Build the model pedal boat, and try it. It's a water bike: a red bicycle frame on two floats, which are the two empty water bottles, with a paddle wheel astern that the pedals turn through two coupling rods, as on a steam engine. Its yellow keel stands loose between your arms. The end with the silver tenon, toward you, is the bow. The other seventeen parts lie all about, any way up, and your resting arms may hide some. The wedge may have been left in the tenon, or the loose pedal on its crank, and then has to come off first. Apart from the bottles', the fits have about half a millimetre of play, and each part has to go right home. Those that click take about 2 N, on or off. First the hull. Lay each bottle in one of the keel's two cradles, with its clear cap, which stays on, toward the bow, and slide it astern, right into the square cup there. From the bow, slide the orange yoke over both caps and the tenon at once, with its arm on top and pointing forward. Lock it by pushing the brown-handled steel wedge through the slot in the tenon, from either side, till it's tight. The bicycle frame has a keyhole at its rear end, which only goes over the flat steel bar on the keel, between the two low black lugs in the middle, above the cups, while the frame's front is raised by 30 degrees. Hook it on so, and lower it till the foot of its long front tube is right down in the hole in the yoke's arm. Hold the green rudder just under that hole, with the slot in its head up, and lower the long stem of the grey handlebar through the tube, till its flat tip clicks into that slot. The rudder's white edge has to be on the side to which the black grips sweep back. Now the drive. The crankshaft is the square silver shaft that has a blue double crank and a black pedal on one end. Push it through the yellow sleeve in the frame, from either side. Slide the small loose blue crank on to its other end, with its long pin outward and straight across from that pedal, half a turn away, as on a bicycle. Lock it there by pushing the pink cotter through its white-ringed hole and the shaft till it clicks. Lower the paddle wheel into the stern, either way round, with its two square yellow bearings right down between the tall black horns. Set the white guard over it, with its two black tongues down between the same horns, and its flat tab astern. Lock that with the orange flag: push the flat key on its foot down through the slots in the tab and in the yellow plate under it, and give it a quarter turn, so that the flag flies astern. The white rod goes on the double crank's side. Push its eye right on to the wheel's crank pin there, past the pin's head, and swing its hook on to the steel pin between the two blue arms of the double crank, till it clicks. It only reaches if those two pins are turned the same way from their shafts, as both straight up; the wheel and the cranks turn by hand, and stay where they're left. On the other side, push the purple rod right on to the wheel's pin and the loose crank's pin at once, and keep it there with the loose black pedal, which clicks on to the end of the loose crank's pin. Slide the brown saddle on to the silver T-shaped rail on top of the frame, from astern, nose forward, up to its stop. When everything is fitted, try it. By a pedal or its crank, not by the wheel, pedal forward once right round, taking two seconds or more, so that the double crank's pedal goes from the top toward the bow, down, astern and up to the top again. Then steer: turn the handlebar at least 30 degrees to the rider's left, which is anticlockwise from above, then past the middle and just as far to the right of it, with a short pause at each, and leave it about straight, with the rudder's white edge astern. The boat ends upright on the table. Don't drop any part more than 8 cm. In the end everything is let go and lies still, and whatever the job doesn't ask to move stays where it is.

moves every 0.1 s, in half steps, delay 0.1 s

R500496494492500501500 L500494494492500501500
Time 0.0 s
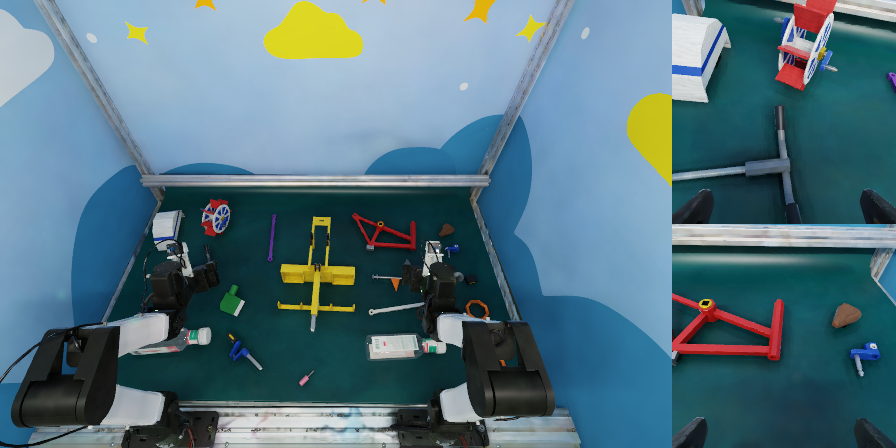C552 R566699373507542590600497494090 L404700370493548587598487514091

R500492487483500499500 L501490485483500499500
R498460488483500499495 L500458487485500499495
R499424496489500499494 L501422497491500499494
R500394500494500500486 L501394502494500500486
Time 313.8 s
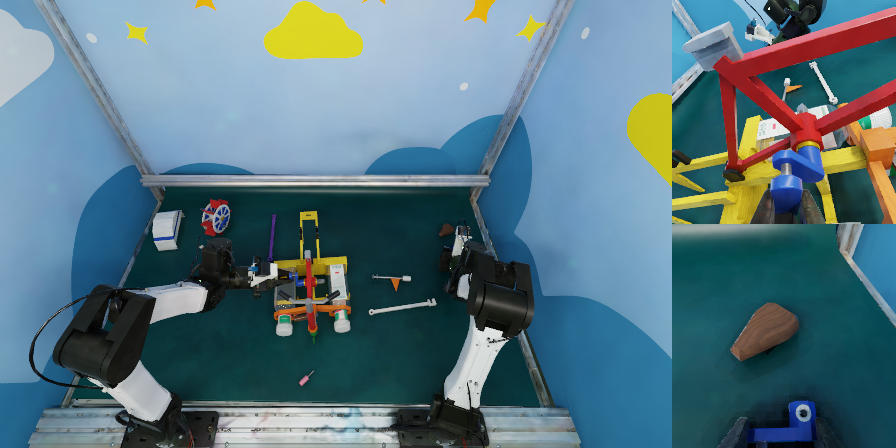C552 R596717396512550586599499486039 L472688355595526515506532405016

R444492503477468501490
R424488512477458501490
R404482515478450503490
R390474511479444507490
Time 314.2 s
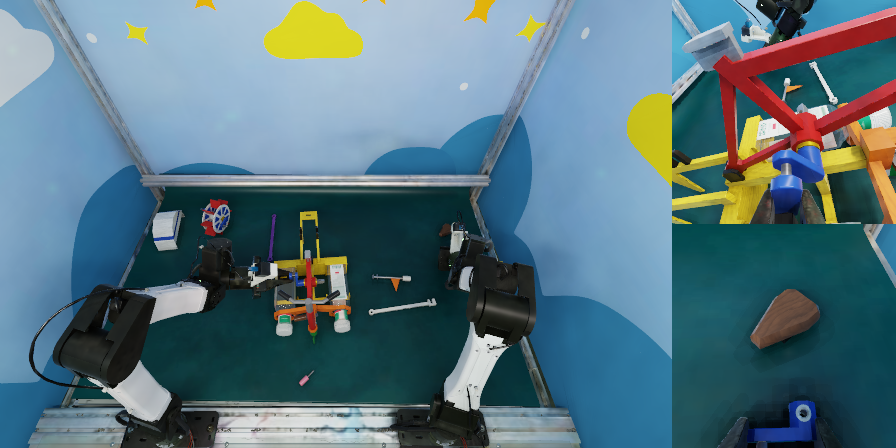C552 R591716396506561579600497496039 L472688355595526515506532405016

R386466506482442508490
R386454499484440509490
R388442499488440508490
R417442502498454507490
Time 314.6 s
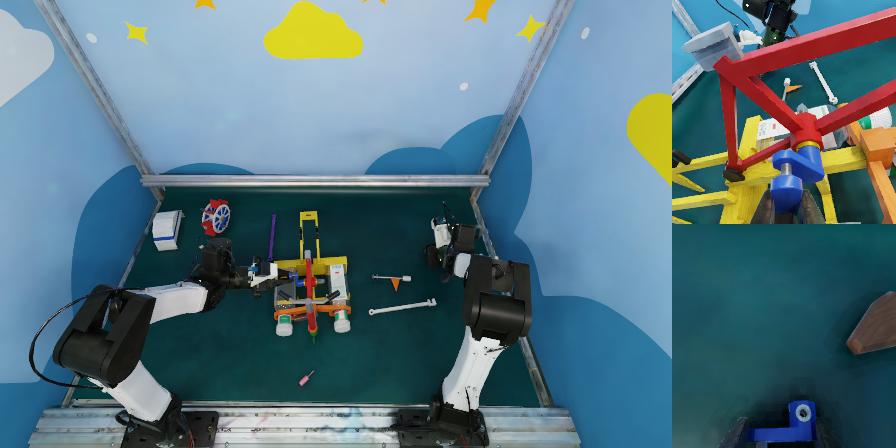C552 R577716395487573567598500519039 L472688355595526515506532405016

R421432503503456510490
R418424499504454511490
R427422509508460510490
R418416506510456511490
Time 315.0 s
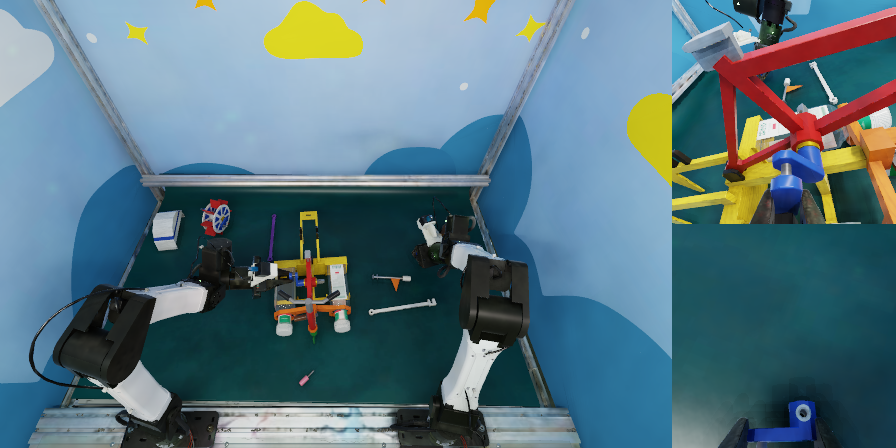C552 R567713391473579555593506536039 L472688355595526515506532405016

R414418494509454514490
R425426497511460513490
R419422491509458516490
R413422486510456518490
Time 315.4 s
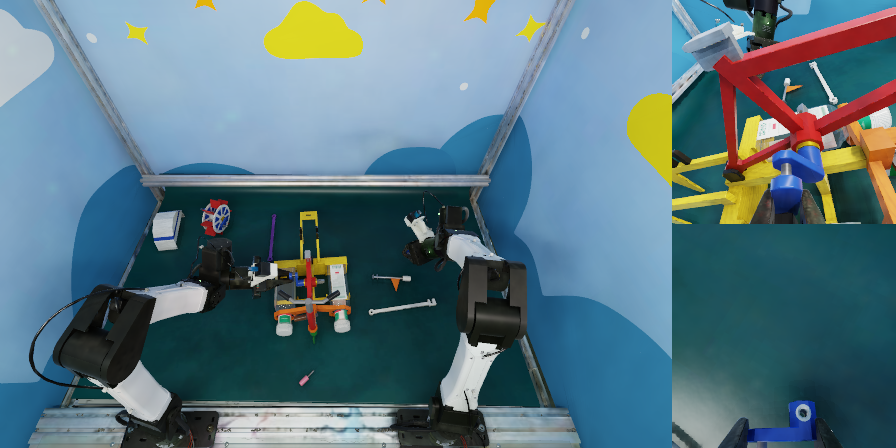C552 R558708388463581546585511551039 L472688355595526515506532405016

R423424489510460518490
R417424485511458520490
R415424477509456520490
R424430480511462520490
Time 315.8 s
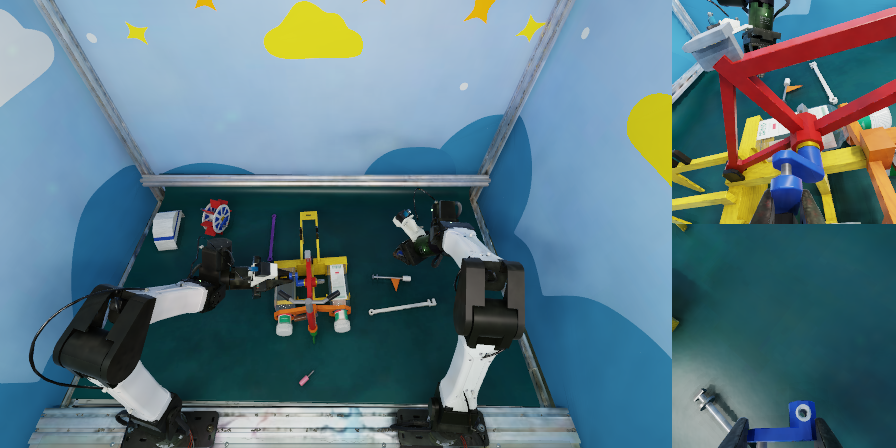C552 R549703384453581535576517563039 L472688355595526515506532405016

R418428474510460524490
R416430468509458527490
R426434478511462526490
R419434472511460528490
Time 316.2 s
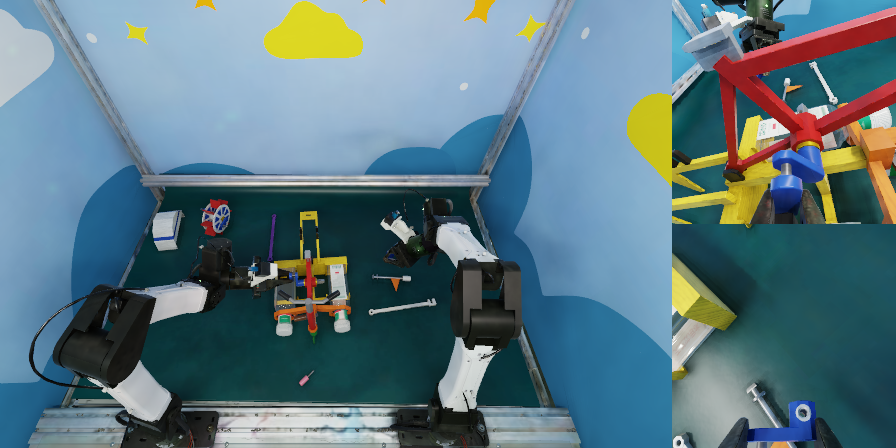C552 R539699378444579523563524574039 L472688355595526515506532405016

R417438464508458531490
R427444471509464529490
R422444468509462533490
R418450461505460536490
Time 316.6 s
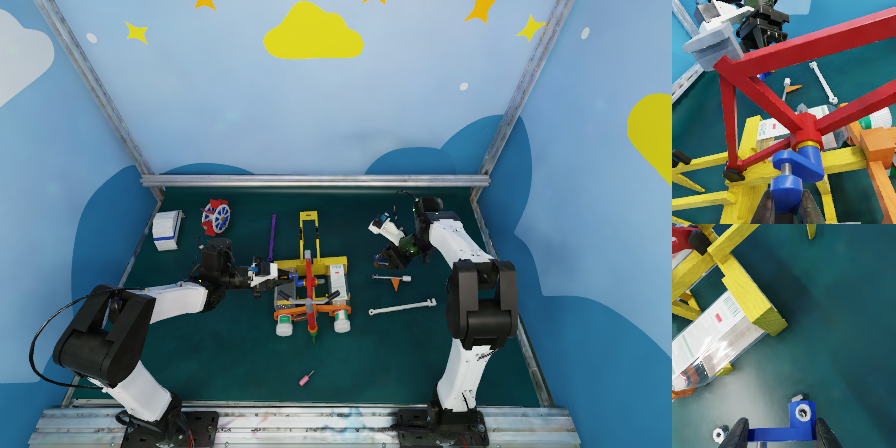C552 R531696371436576511549529582039 L472688355595526515506532405016

R429454470506468532490
R425460463504466537490
R423468458500464538490
R433472467499470536490
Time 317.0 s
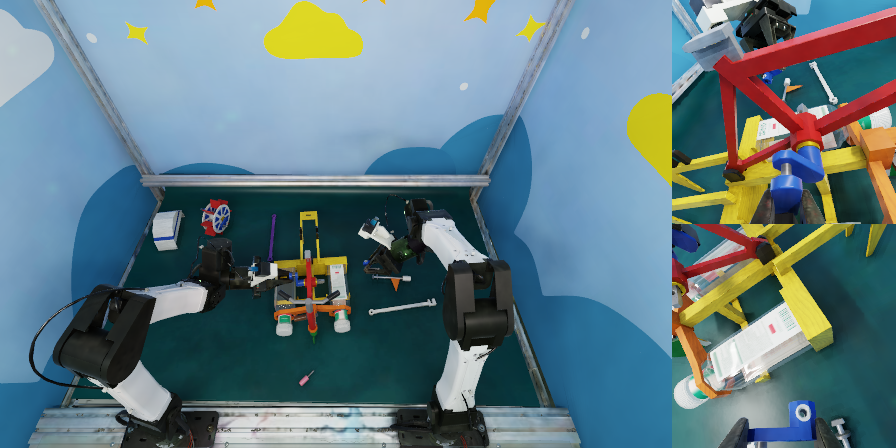C552 R522692365429570500533534588039 L472688355595526515506532405016

R429474462496470539490
R431470462496472539490
R437468468498476539490
R438470472497478537490
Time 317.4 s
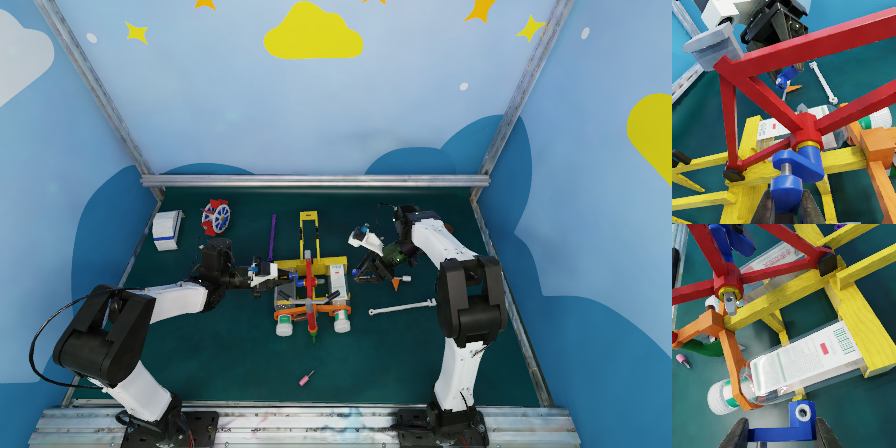C552 R514692357424563486516540590039 L472688355595526515506532405016

R443472479497482535490
R446474482496484533490
R454472488497488530490
R458472495499492528490
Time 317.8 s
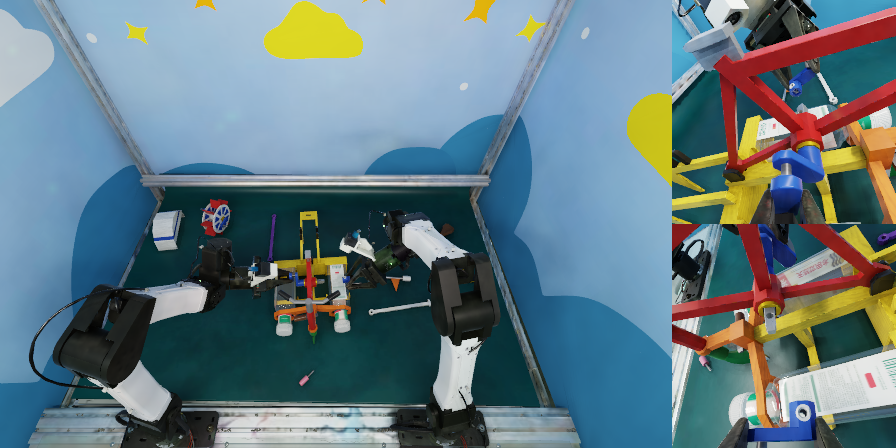C552 R509692352421557476504543590039 L472688355595526515506532405016

R461474498500496525490
R460476500499496523490
R460478500499496521490
R463480502499498521490
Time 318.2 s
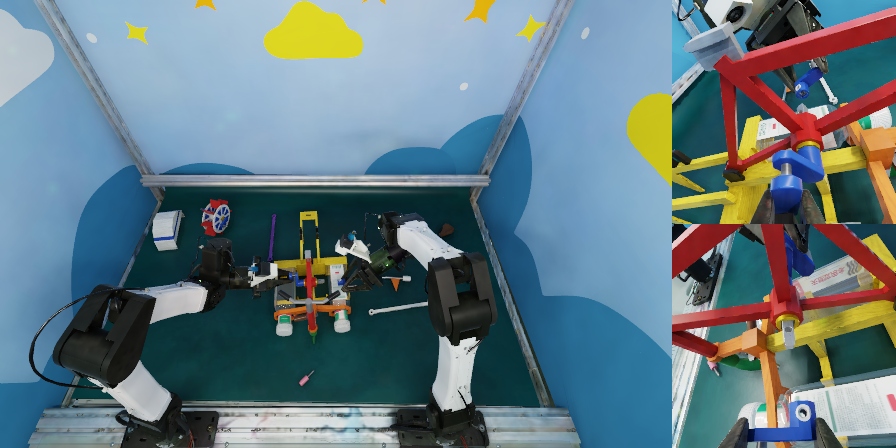C552 R505691350421555473500544590039 L472688355595526515506532405016

R463480504499498521490
R468480506499500521490
R471482507499500521490
R476482510498502520490
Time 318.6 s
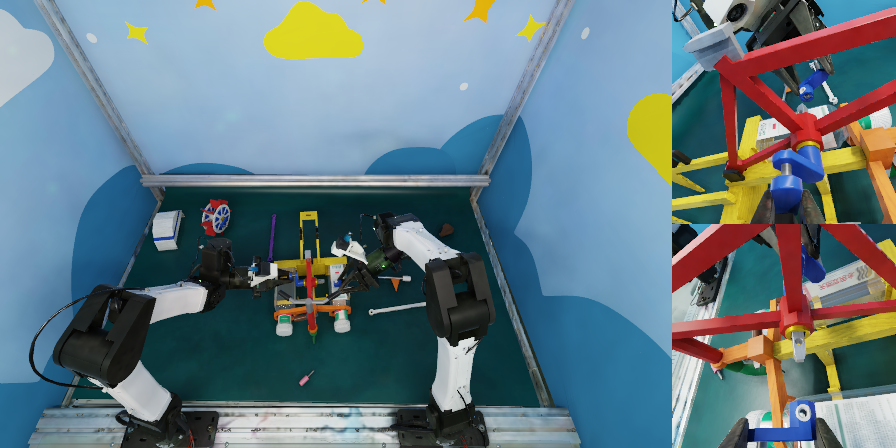C552 R503690349421554471498544590039 L472688355595526515506532405016

R478482509498502520490
R478484509498502520490
R478484509498502520490
R482484508499500517490
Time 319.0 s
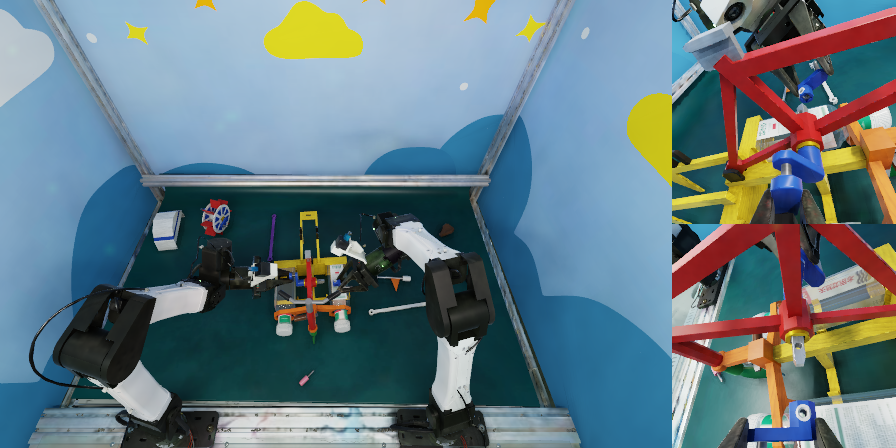C552 R502690349420552472497544590039 L472688355595526515506532405016

R485486505499500515490
R489486506499500511490
R493488504502500508490
R497492503
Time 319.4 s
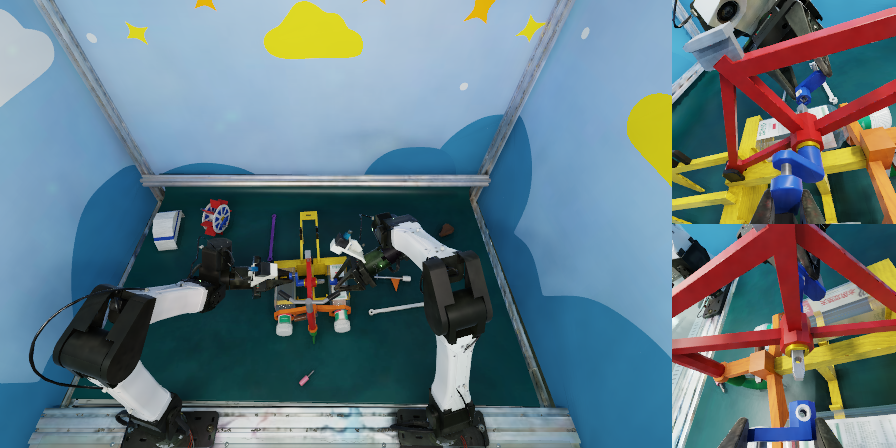C552 R501689350416547471495546589039 L472688355595526515506532405016

hold
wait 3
R496502499
R492504501503502497490
R487502498503500497490
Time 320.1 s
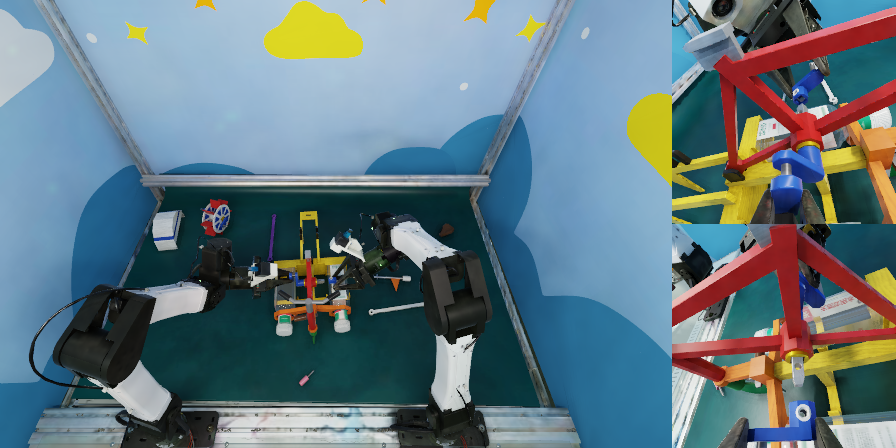C552 R500688350416546472494544589039 L472688355595526515506532405016

R485500494
R494500494
R500500494
R504498494
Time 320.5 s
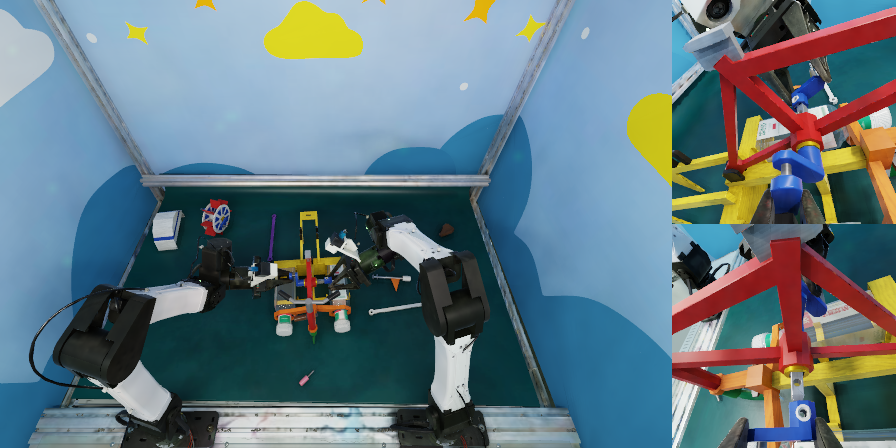C552 R497689350416546471493543590039 L472688355595526515506532405016

R504498494
R504500494
R504500494
R504500494
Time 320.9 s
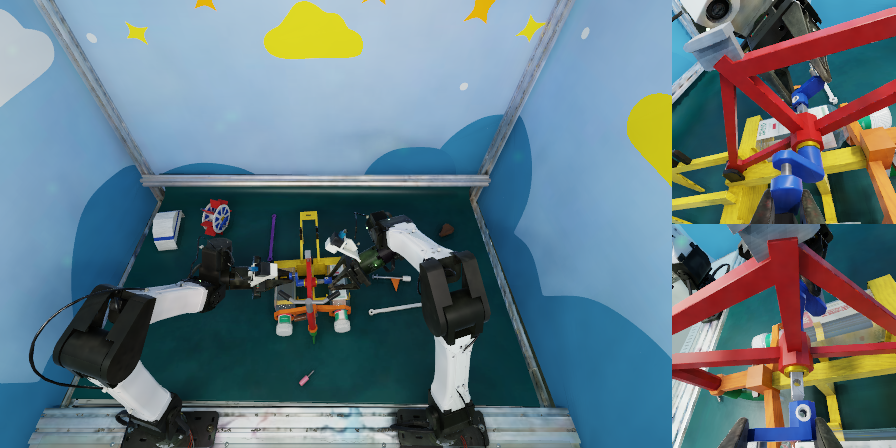C552 R497689350416546472494544590039 L472688355595526515506532405016

R505498496
R504500499
R504502499
R504504499
